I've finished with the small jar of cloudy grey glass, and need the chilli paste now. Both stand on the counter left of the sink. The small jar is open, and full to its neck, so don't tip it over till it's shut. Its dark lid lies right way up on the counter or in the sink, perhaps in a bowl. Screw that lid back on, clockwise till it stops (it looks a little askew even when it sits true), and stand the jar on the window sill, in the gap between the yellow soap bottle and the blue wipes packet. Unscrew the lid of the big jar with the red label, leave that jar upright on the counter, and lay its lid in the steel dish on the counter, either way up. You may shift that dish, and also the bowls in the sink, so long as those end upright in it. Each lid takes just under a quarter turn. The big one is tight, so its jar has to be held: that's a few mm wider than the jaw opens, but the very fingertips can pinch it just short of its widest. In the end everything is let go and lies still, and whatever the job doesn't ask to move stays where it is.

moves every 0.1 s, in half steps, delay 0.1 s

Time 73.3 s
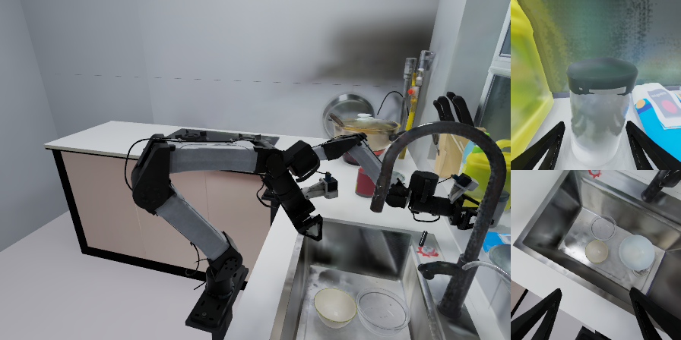C524 R538610416550586511522500402094 L672617443593503463463502407084

R515506526502496495500 L430456530498500505511
R531512550505492487500 L433438536497498508511
R546516572510490481500 L428422540497496508506
R546504559509494479500 L446412526494498500500
R555494562512496476500 L459406527493496503500
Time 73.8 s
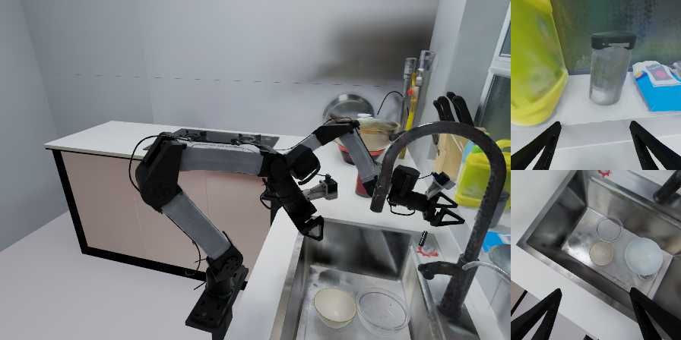C524 R541615424551585516527502404094 L659620453592517465464502407094

R559490566512494471500 L466412533493496509500
R564498578512492471500 L461424548496494517500
R552496563510494477500 L470428538496496512500
R556490564513494473500 L476434542497494514500
R558488569514494471500 L481446549499494518500
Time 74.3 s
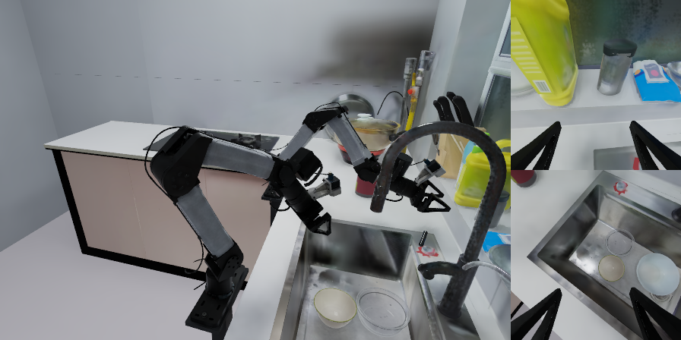C524 R549618435558578523532504405094 L653614460590528467467499406094

R564494582514492471500 L474454558501494523500
R551492568511492474500 L479450545498496516500
R554488569515494472500 L476448542499496518500
R557484572516492470500 L474452543499498520500
R563490585515490468500 L469454551501496523500
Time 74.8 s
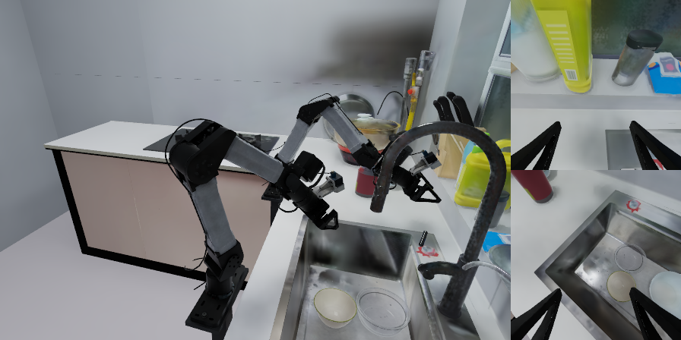C524 R557621447564570531538506408094 L649615470585545473472496404094

R549488568513492473500 L476450542500498517500
R551480572514490471500 L476448542499498518500
R558472578515490468500 L474450543499498520500
R563478591514488466500 L473446550500496522500
R553472578513490469500 L483432537496498512500
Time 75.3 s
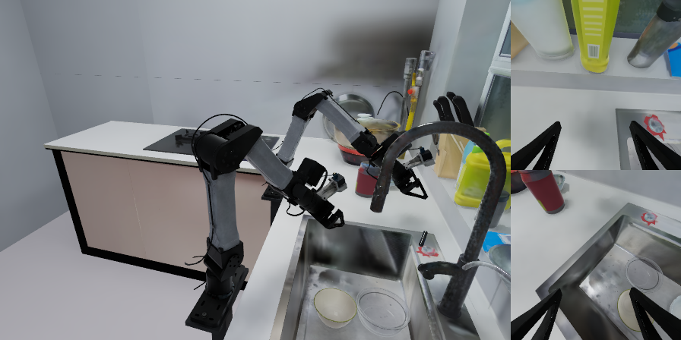C524 R564628458568563538543507410094 L644617482575562479477496403094

R559460582516490465500 L482428535496498512500
R563456587518488465500 L479432539498498516500
R570462597517486463500 L476436547499498520500
R552466580515488468500 L480436536499498513500
R548466582516486470500 L477438540499498513500
